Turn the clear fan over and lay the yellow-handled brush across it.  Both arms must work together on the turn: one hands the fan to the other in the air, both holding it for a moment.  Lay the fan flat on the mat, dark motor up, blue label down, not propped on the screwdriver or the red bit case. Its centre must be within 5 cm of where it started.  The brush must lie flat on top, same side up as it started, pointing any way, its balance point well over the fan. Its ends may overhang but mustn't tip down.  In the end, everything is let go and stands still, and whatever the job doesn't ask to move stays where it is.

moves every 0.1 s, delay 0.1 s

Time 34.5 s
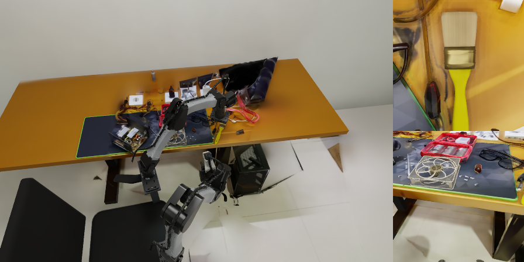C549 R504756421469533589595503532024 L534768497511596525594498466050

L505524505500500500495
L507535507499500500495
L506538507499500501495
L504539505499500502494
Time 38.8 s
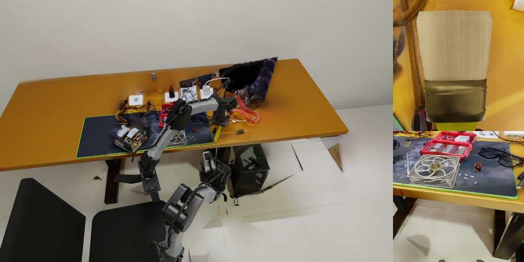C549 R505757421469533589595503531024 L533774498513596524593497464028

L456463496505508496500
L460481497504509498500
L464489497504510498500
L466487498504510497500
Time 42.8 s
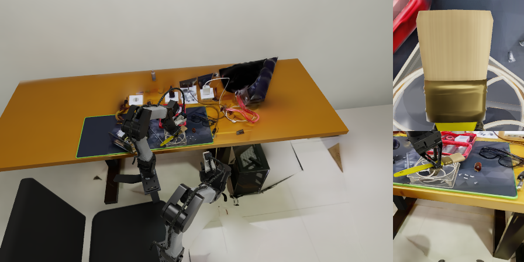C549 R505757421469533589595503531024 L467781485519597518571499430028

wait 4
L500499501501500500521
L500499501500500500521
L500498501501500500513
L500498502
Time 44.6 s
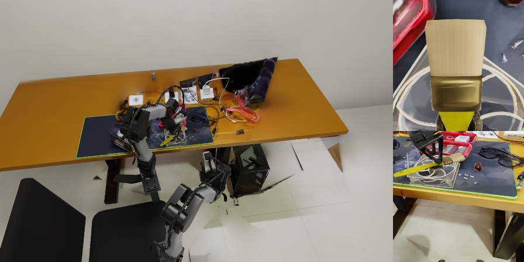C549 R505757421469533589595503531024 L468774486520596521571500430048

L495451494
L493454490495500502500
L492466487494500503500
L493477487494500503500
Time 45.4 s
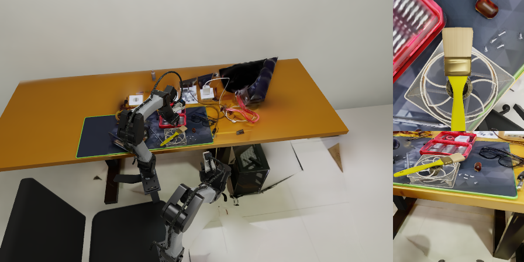C549 R505757421469533589595503531024 L466756484519596519571500430048

L500497499
L500497500
L500497500
L500498500
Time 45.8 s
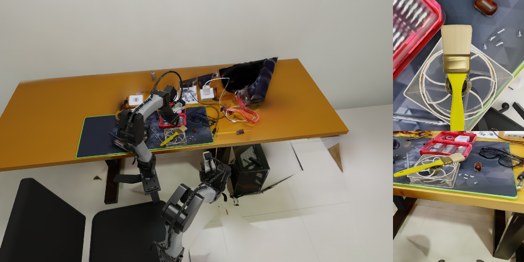C549 R505757421469533589595503531024 L466755484519596519571499430048

hold
hold
hold
hold
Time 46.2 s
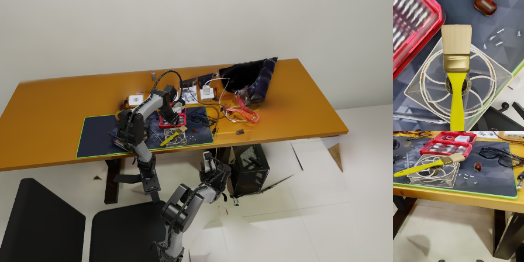C549 R505757421469533589595503531024 L466755484519596518571499430048

hold
hold
hold
hold
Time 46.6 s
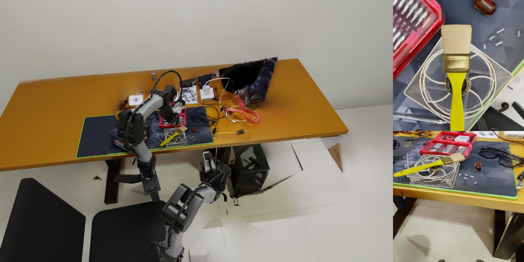C549 R505757421469533589595503531024 L466755484519596518571499430048

hold
hold
hold
hold
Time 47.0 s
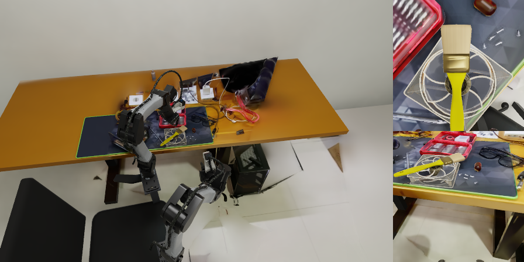C549 R505757421469533589595503531024 L466755484519596518571499430048

hold
hold
hold
hold
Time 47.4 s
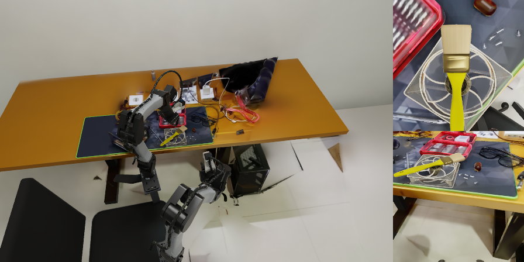C549 R505757421469533589595503531024 L466755484519596518571499430048

done
